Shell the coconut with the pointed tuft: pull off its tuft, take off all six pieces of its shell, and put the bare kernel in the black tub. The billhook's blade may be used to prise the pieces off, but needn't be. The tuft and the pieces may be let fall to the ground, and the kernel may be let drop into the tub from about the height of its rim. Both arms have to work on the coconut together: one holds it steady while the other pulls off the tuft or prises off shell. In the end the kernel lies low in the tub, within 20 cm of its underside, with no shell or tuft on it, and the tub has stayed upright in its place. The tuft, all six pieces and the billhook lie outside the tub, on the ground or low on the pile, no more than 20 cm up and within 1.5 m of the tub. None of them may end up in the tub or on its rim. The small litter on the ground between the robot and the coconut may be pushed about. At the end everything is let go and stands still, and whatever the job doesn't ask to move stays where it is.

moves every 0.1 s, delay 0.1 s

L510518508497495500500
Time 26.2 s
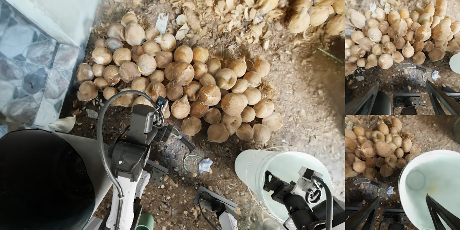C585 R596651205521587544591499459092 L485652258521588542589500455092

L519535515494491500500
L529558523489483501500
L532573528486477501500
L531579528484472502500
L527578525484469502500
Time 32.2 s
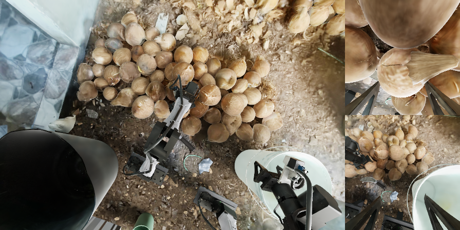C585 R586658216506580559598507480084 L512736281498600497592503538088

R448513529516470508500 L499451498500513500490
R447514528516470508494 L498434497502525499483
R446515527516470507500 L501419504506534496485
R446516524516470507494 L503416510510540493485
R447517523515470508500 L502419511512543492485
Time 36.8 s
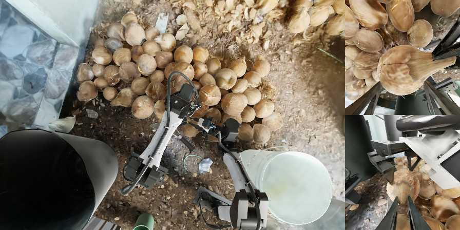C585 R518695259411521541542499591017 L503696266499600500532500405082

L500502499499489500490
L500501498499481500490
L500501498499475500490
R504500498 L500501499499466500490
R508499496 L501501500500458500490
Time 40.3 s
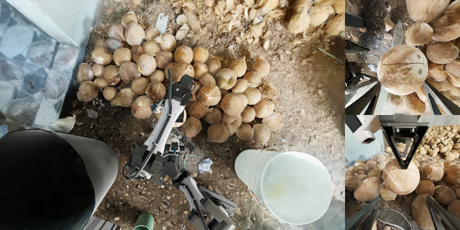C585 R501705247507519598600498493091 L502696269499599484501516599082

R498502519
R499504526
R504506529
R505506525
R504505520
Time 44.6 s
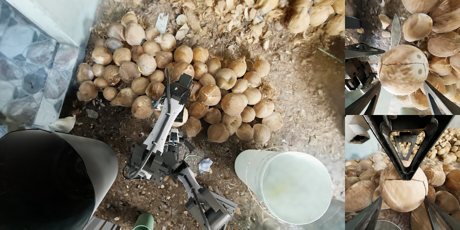C585 R502707257512518598599492490082 L504696269505598483514516598082

R494496479500491506490 L490500501503547500490
R500495475499486505490 L489500501504551500490
R510494473499485503490 L490500502504546499490
R521495477499481502514 L489500504505547498490
R530495483499479500511 L486500508508548498490
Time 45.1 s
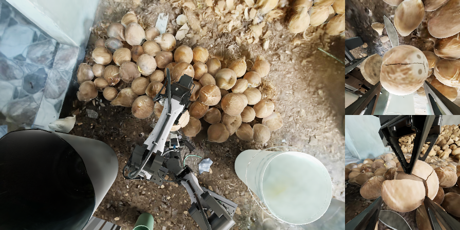C585 R498706250490519598599498510082 L506696267508597479556513582082

R533496491499482499508 L482501510511551498490
R537497497500487498500 L475502511513554499490
R535495501 L470500510513543505490
R535492505503507499500 L466498510512530509490
R537490508503515499500 L464497511512519513490
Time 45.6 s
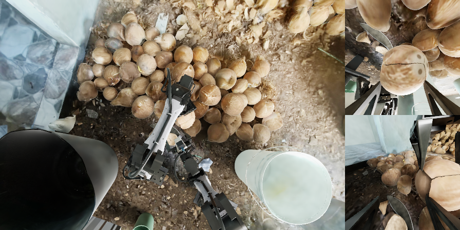C585 R497707244452522585587501549090 L511697266518596477589495546082

R539490510503518499500 L465497512511513514490
R540489511504520499500 L465496512511509514490
R541489512504520499500 L465496512511508514490
R541490512503521499500 L466496512511507514490
R532490508503517499500 L475494508509505510490
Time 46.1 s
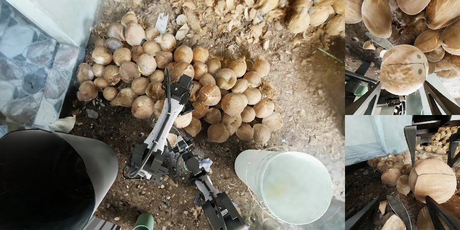C585 R502707246456521587590500545090 L506698266510597477592499539082

R515490499502509500500 L488492513511505505490
R504494494501503500500 L493490517512503502490
R499499493 L495491514510502502490
R497502495 L496495509506501501490
R495501496 L498498507503500501490
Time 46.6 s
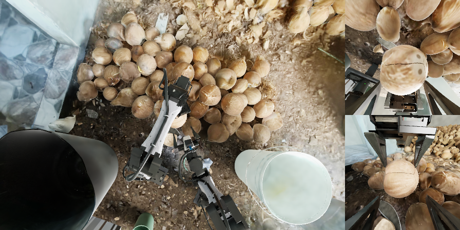C585 R510705248469519593595498531090 L502697267503598482594503535082

R494500497 L500499505
R494500497 L501499504
R496501497 L501499504
R497501498 L501499503
R498500499 L501499502
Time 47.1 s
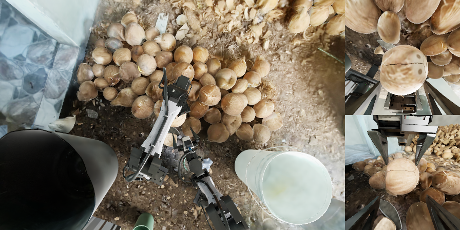C585 R509705247469519593595498532090 L502696268503599484594503534082

R498500500 L501500501
hold
hold
L501502500
L500502500
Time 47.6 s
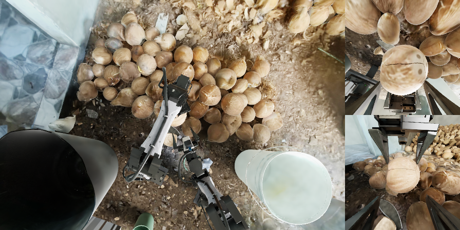C585 R509705247468519593595498533090 L502696268503599485594502535082

hold
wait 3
R496501512
R491503523
R489505530
R491510530
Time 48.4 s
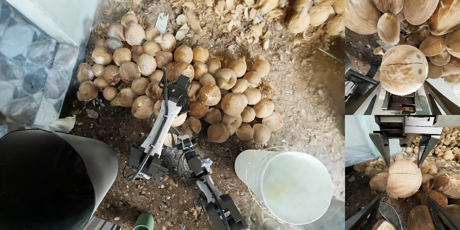C585 R506703252467518593594499534090 L502696268503599485594502535082

R494511524
R496510521
R500509516
R503509512
R504507510 L502501498
